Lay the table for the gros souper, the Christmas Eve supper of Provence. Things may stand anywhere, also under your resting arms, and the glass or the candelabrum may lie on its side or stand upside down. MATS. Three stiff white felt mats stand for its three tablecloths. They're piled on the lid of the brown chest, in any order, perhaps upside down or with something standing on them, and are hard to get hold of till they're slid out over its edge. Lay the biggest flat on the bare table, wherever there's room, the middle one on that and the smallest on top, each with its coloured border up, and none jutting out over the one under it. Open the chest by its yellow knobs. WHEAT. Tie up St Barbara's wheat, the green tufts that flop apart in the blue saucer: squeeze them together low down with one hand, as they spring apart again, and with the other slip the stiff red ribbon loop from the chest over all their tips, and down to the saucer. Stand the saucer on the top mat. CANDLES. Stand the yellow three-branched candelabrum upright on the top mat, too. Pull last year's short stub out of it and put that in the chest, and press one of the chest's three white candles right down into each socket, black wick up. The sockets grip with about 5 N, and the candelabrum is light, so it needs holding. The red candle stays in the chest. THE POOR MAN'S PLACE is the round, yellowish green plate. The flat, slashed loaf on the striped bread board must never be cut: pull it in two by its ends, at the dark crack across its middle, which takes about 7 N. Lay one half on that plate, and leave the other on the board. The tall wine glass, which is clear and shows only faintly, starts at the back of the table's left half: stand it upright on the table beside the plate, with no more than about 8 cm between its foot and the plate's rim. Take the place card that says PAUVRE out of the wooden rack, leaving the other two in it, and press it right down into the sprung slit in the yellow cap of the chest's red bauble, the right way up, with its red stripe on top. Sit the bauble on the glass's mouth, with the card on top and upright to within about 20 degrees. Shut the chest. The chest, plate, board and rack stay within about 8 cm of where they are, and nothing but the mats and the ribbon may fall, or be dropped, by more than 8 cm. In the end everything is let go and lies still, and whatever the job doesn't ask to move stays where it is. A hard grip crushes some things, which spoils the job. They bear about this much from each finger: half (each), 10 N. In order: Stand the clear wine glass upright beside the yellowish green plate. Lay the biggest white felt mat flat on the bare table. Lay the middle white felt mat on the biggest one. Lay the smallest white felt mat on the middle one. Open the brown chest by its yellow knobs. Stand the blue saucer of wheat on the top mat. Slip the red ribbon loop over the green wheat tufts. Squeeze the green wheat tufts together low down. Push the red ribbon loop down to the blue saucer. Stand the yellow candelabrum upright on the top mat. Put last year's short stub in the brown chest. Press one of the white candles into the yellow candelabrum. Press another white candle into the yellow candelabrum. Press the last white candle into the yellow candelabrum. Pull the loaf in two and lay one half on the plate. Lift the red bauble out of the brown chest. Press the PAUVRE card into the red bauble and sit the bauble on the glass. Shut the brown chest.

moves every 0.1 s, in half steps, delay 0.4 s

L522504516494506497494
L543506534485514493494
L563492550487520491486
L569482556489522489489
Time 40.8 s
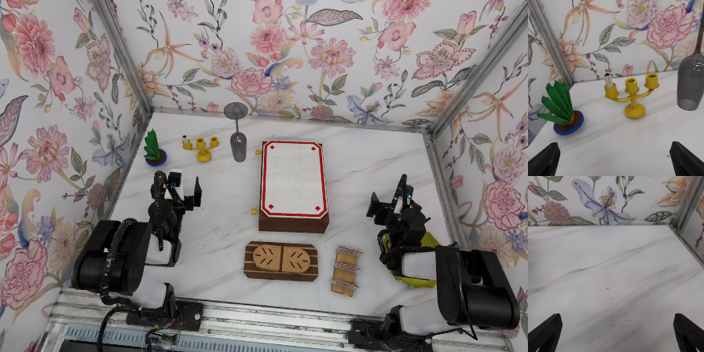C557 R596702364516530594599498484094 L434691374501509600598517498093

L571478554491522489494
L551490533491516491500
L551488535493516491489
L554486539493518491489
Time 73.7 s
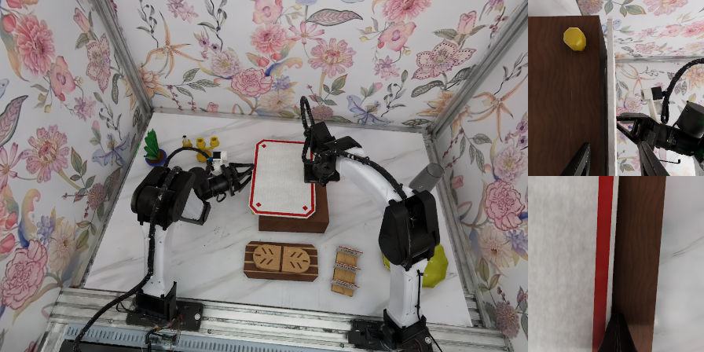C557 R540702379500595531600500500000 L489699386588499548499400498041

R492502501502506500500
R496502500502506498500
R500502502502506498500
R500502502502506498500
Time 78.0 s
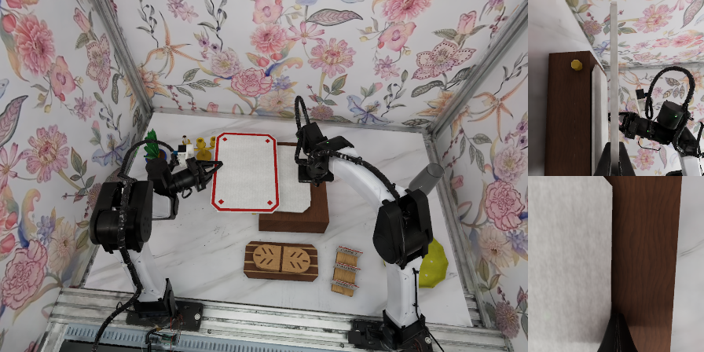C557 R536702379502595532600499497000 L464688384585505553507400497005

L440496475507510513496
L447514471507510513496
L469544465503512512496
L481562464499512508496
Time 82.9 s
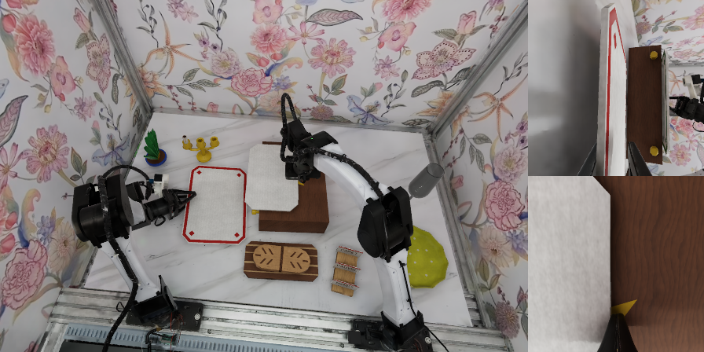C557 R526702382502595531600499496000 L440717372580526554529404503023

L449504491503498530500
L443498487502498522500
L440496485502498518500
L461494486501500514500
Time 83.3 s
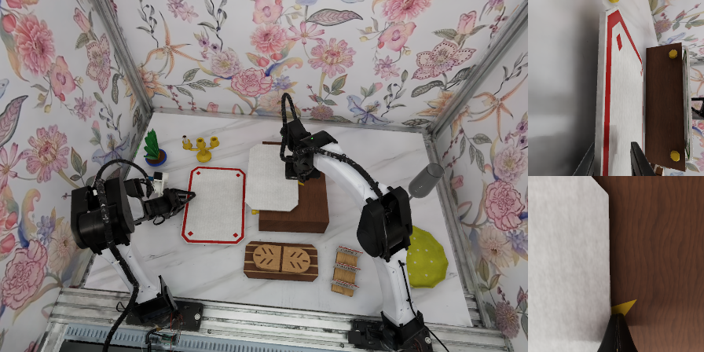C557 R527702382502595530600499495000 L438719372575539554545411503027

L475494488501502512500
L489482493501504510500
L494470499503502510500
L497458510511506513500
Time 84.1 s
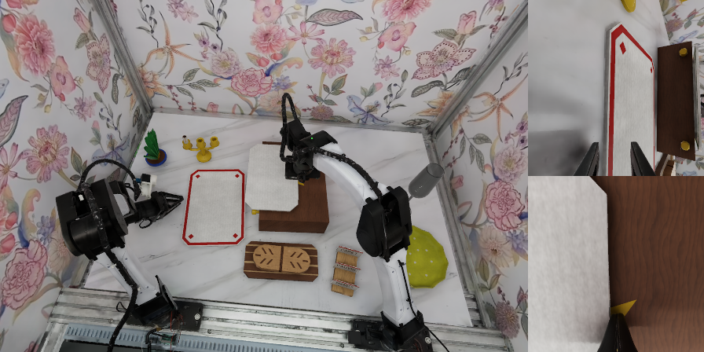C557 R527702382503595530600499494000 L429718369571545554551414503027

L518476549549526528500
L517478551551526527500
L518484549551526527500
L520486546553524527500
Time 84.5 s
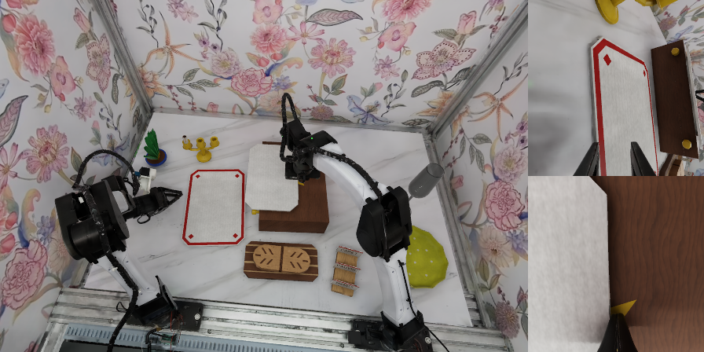C557 R527702382503595530600499494000 L429714372571544555557418491027

L522484546555524527500
L524482546555524527500
L524480548555524527500
L526478548557524527505
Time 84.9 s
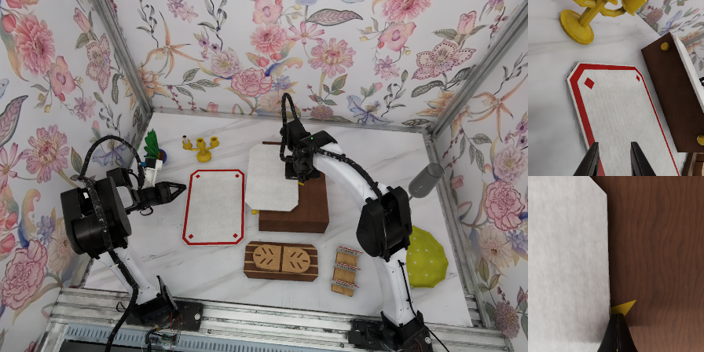C557 R527702382503595530600499494000 L431712377574540555562427470027

L526478546557524525505
L528480544557524525500
L530478543557524525500
L532478541559524525500
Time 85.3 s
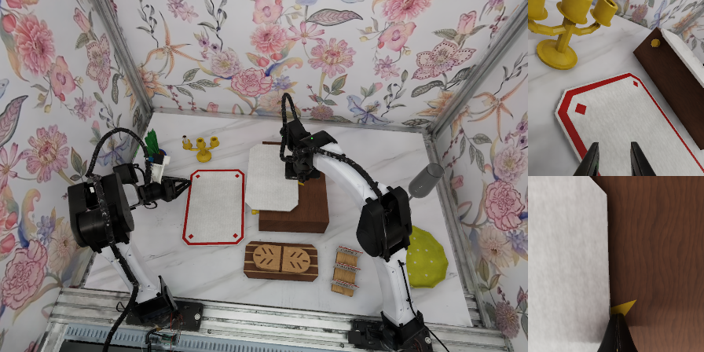C557 R527702382503595530600499494000 L435711382577534554563445445028

L534476539559522525500
L534478537558522523500
L535478535558522523500
L535478535560520523500
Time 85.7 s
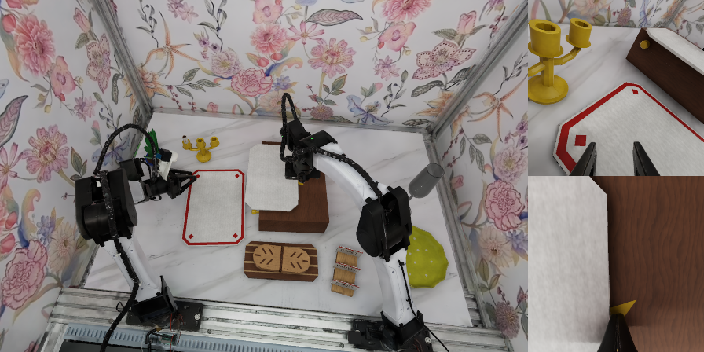C557 R527702382503595530600499494000 L439709387580529552559466427031

L537476533560520523500
L539476531560520521500
L539476531560520521500
L541478528560518521500
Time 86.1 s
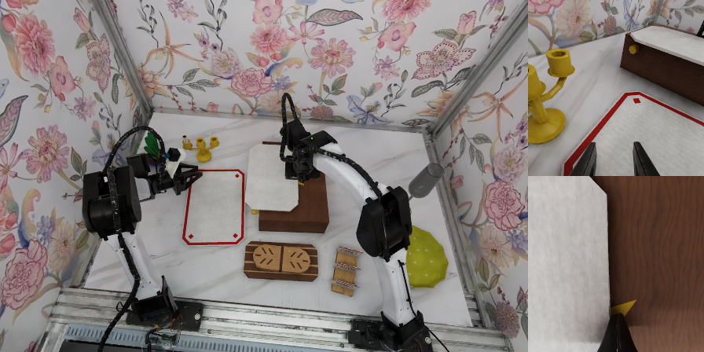C557 R527702382503595530600499494000 L444708391584524549552490415031

L541478526560518519500
L542478524560518519500
L542478524562518516500
L542478520562516516505
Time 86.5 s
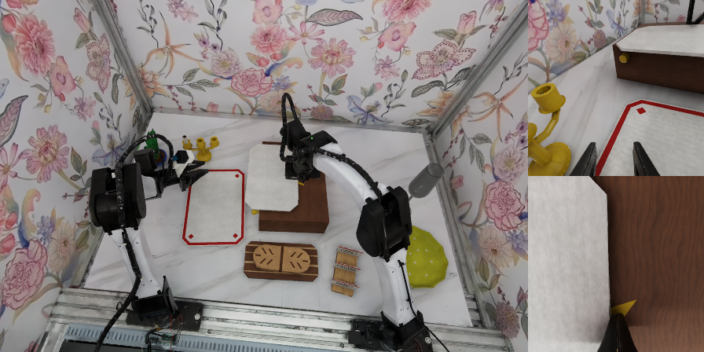C557 R527702382503595530600499494000 L449706393587519545544512411031

L544480518562516516505
L544480516562516514500
L546478518562516514500
L545480514561514512500
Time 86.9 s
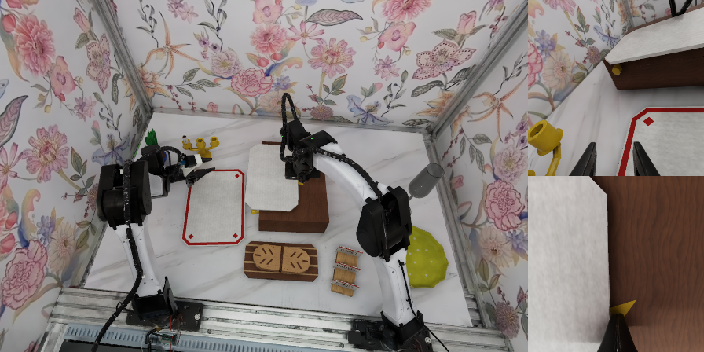C557 R527702382503595530600499494000 L456705395591514539531540414032

L545482512559514513500
L545482510559512511500
L545482510561512510500
L547484508561512510500
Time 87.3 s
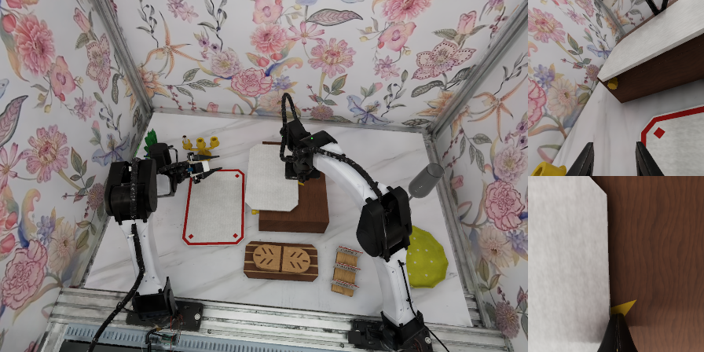C557 R527702382503595530600499494000 L462704396594509533520563425035

L547486506561512508500
L547486504561510506500
L546488502559510507500
L544488502557508505500
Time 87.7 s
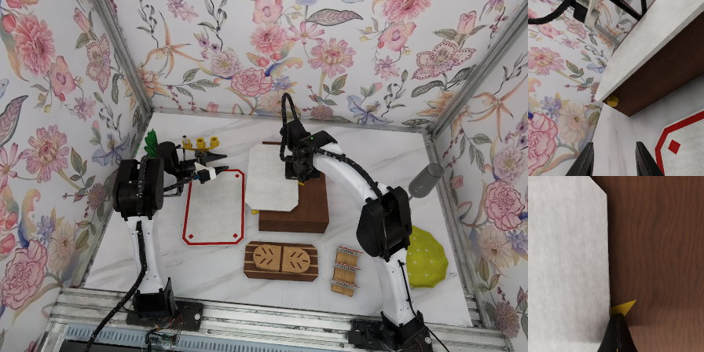C557 R527702382503595530600499494000 L468703395597506525510581443035

L540484502551506503500
L535488505544504502500
L525490506530500501500
L521490508526498500500
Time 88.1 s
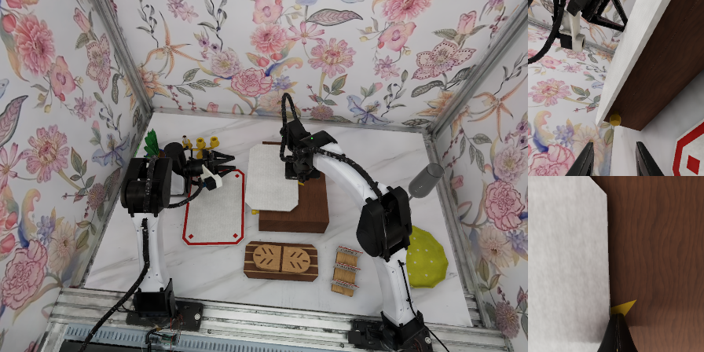C557 R527702382503595530600499494000 L474703394598503517503594466035

L523490508524498500500
L527492508526500500500
L527494508522498500500
L523494508520498498500
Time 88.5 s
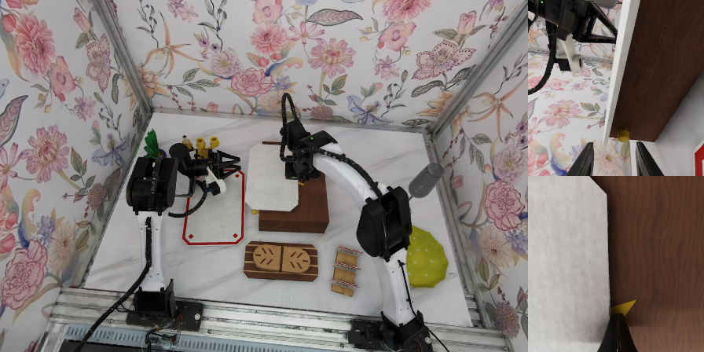C557 R527702382503595530600499494000 L478702392599502512500599484035

L519494510516496499500
L515494513512494499500
L513492513506492497500
L513492513504492498500
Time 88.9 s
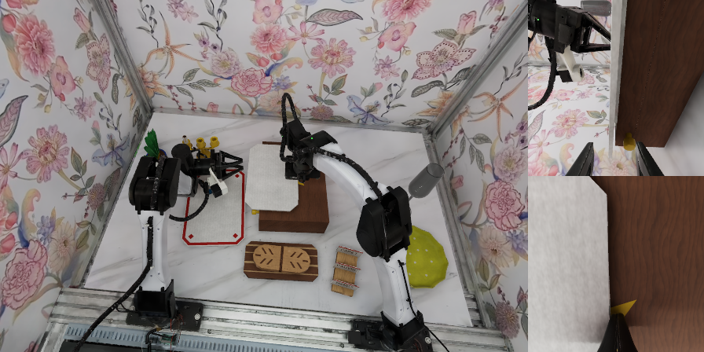C557 R527702382503595530600499494000 L480702391600501508499600494035

L513492515502492498500
L513494515500492498500
L509494513500492498500
L505496512498492498500
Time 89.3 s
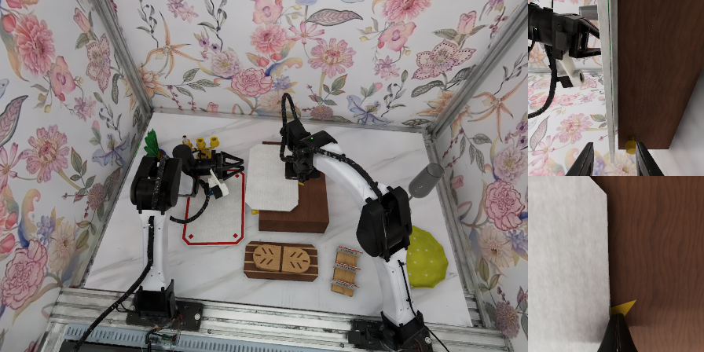C557 R527702382503595530600499494000 L481702391600501507499600501035

L499498510498494498500
L499498506
hold
hold
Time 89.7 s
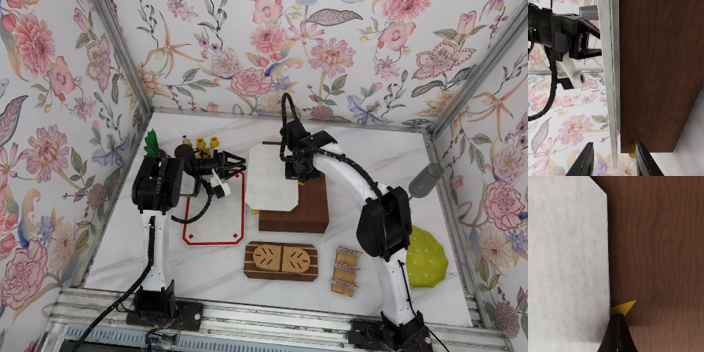C557 R527702382503595530600499494000 L482702391600501507499600502035

hold
hold
L512502499
L522502500
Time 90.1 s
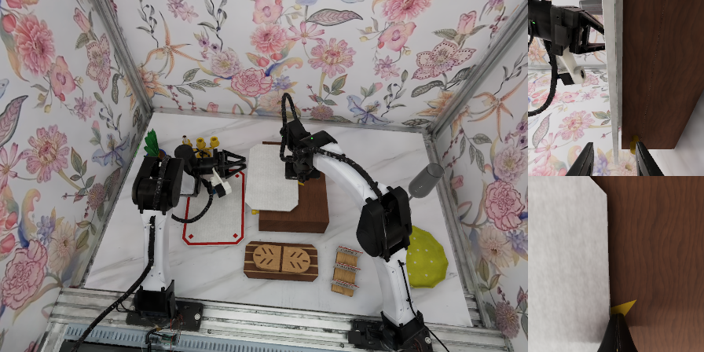C557 R527702382503595530600499494000 L482701392600500510500600501035

L538500501500504500500
L548502502
L542504502498504502500
L532506501
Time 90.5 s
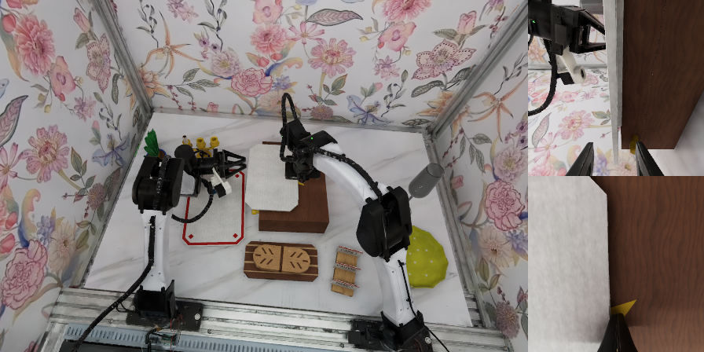C557 R527702382503595530600499494000 L483701392600500510500600501035

L516506503
L506502503
L502500504502500500484
L500498502502500500484
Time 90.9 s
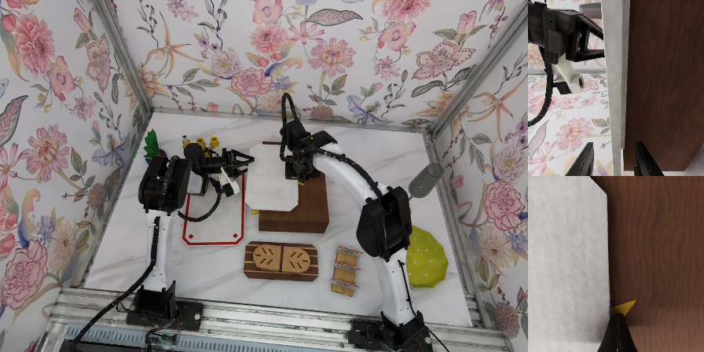C557 R527702382503595530600499494000 L490701392600500507500600501035

L500498500502500500491
hold
hold
hold
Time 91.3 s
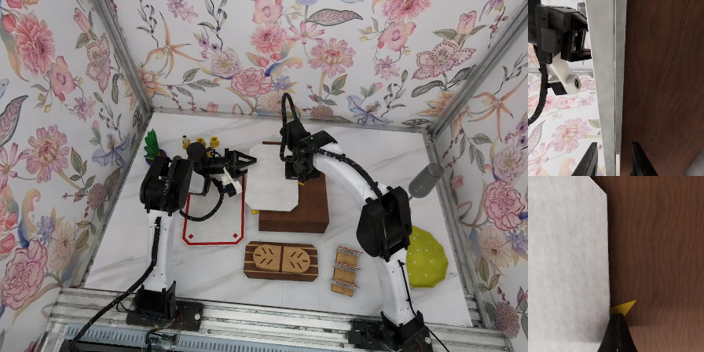C557 R527702382503595530600499494000 L491702392600500507500600499029

L500498498500500500480
L500498498500500500480
L500498498500500500494
hold
hold
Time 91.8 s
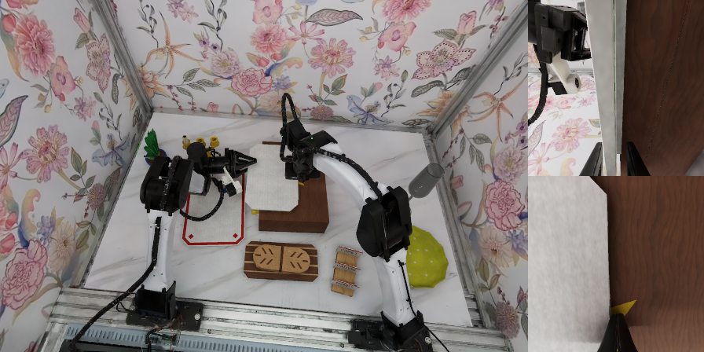C557 R527702382503595530600499494000 L491702393600500507500600500013

hold
L498496498
L494490497496502500496
L482476496
L467460495496504500496
L451444496494504501496
L436428502494502501496
L426420507490498501496
L426424507484496499496
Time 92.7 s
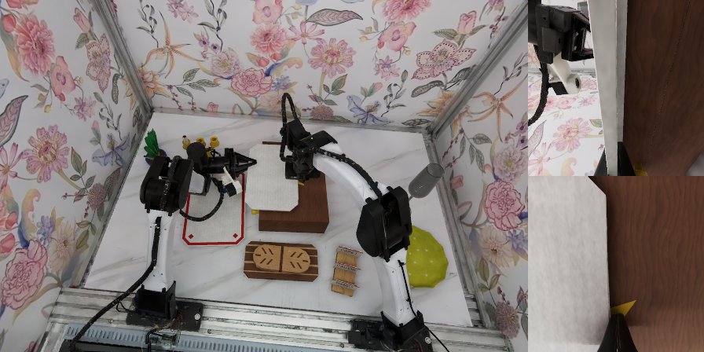C557 R527702382503595530600499494000 L491701392600500507500600499004

L432436504472494499496
L436450504460490500496
L440458499452490498496
L442460497448490499496
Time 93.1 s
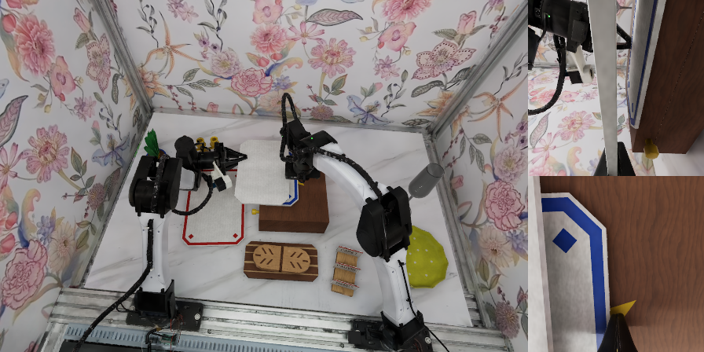C557 R527702382503595530600499494000 L482694394600501509500600495004

L445466495450490499496
L449474491448492499496
L453470490454494498496
L455462492458494498496
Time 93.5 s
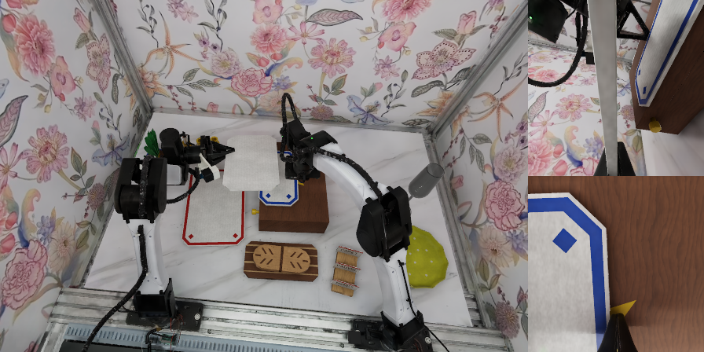C557 R527702382503595530600499494000 L474689395599502514501598479004

L457456492461494495496
L457454488461494495496
L459450488459492496496
L457446488457492496496
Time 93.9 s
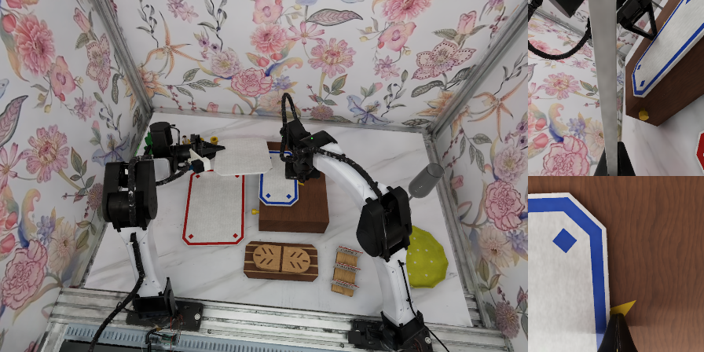C557 R527702382503595530600499494000 L466686396598507519503587451004

L457446486455490496496
L459446486453490494496
L461454486449488493496
L463458487445488493496
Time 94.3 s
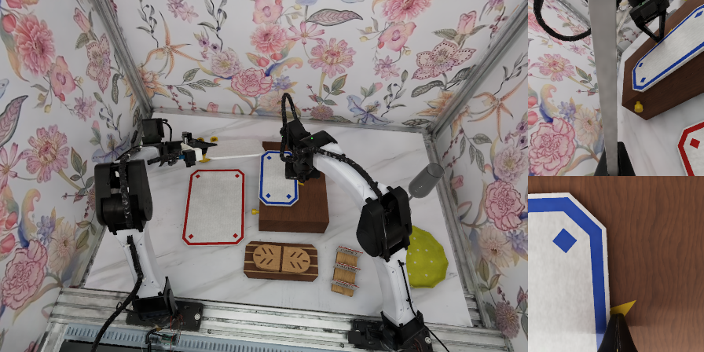C557 R527702382503595530600499494000 L460683396597511522506575434004

L465460489445488493496
L467464491443486491496
L471476489439486490496
L473480488437484490496
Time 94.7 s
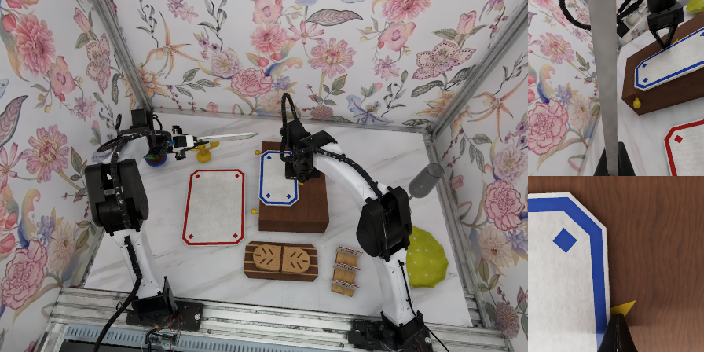C557 R527702382503595530600499494000 L454677397595517525510559420004

L475478492439484490496
L479476490439484490496
L483478492439484490496
L485482489439484490496
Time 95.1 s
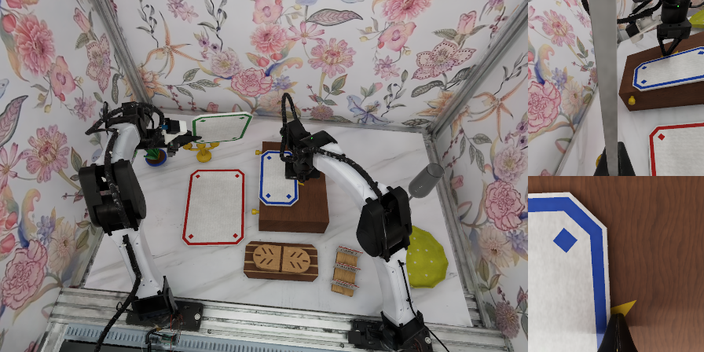C557 R527702382503595530600499494000 L450671397593524527516539409004

L489486487441484489496
L491488485441482489496
L495492484443482491496
L497492484443484491496
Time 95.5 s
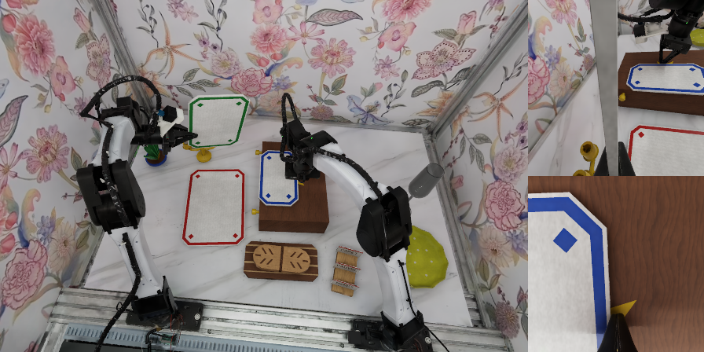C557 R527702382503595530600499494000 L447669396592530527522517404004

L500494482447484491496
L506496479447484491496
L510508475447484491496
L511512469445486491496
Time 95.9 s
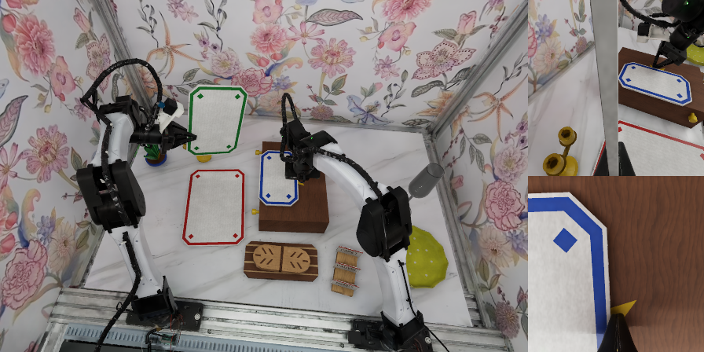C557 R527702382503595530600499494000 L447669394590537524531486406005

L517516462447486491496
L518512458449488491496
L518518452451488490496
L516510450455488492496
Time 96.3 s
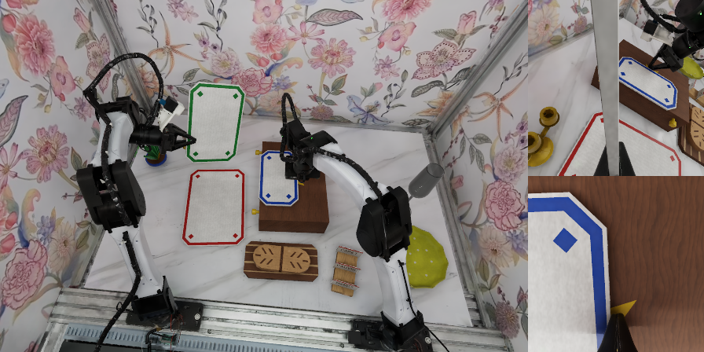C557 R527702382503595530600499494000 L446672392588542521538462416004

L515514442455488492496
L515514440457490492496
L510520437457490494496
L508524437457490494496
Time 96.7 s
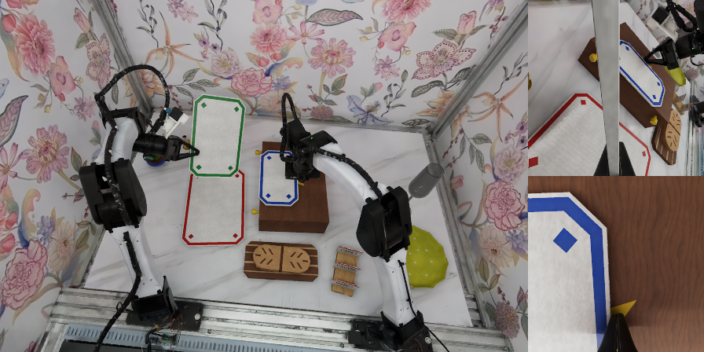C557 R527702382503595530600499494000 L448680387588545514542439433005

L504528431457490492496
L500528432459492492496
L498512452471494493496
L494510454471492493496
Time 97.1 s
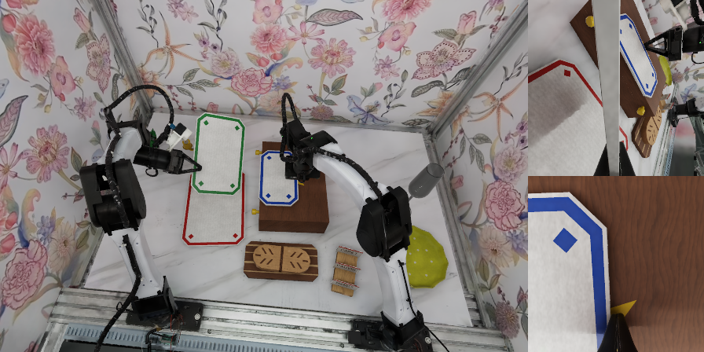C557 R527702382503595530600499494000 L450689377588547506544423453005

L490512455471490493496
L492516453469490491496
L492512459473492492496
L493508467475492492496
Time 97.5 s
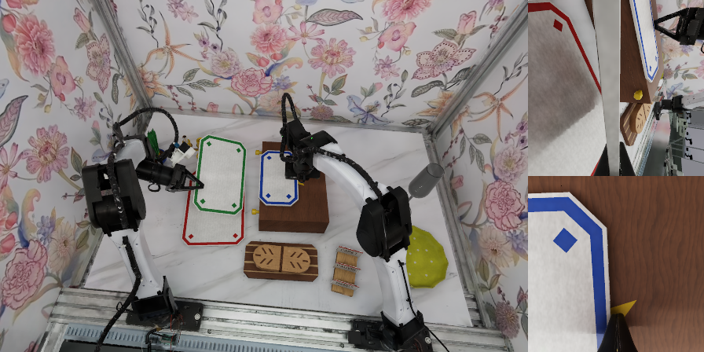C557 R527702382503595530600499494000 L451696368589546498544415470005

L493508468477494492496
L493506472477494492496
L496504474479494490496
L498502476479494490496
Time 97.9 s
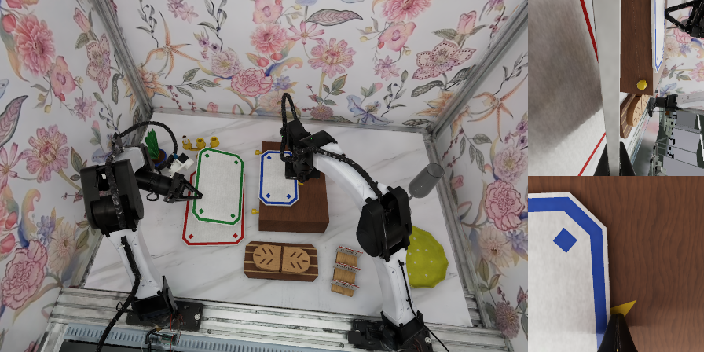C557 R527702382503595530600499494000 L450702361589545494544412484005

L498500478481494490496
L496500480481494492496
L496500478479494490496
L498500480481494490496
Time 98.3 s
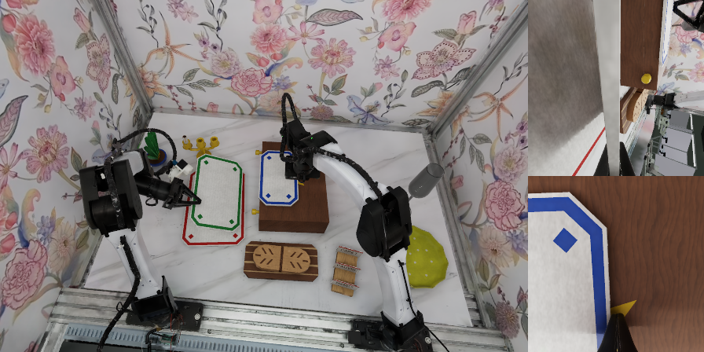C557 R527702382503595530600499494000 L449704358589545492544411490005

L498496482483494492496
L501492488485494491496
L499490492487494491496
L499488492489494491496
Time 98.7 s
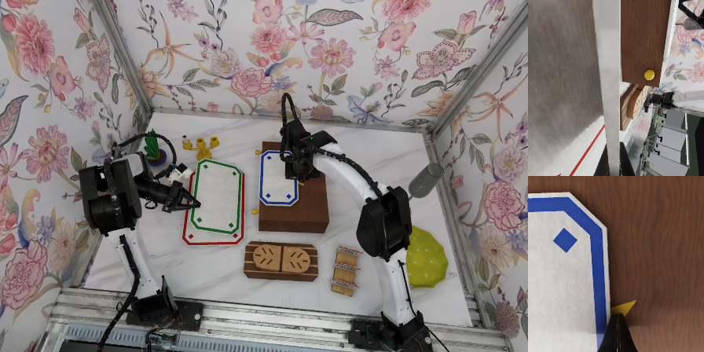C557 R527702382503595530600499494000 L448706356589544491544410494005

L499488492489494491496
L499488492489496491496
L501490494491496493496
L504490498493498493496
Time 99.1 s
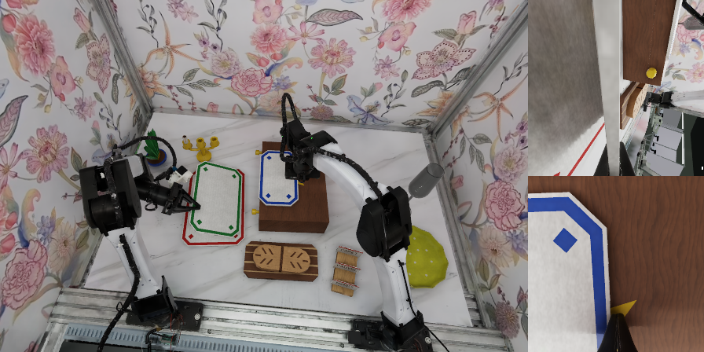C557 R527702382503595530600499494000 L448707355589544490544410496005

L504490502
L502492504
L501494506
L501496506
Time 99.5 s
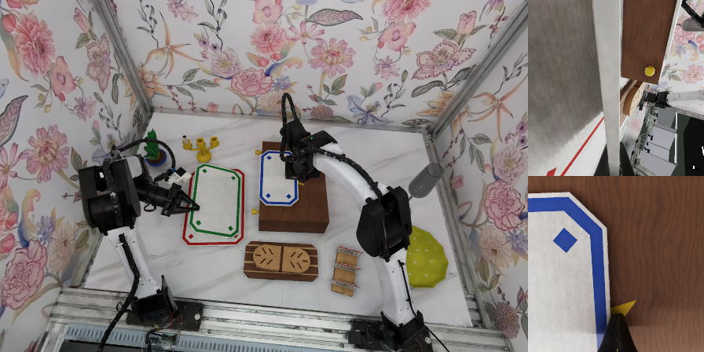C557 R527702382503595530600499494000 L448706354590542489542409501005

L499498506
L499500506
L498500504
hold
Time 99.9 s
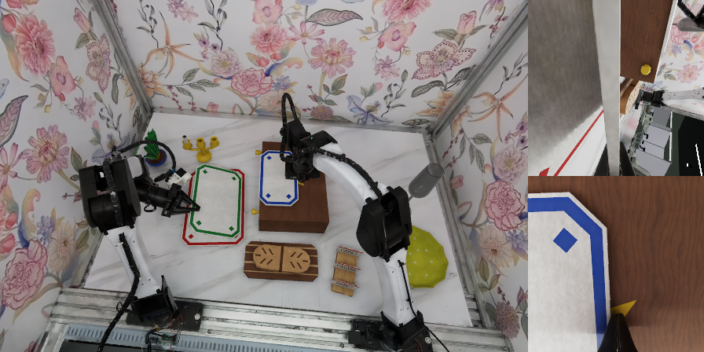C557 R527702382503595530600499494000 L448705353591540489540408502005

hold
hold
R490500499 L500512504502498502496
R480500500 L501520508504498502496
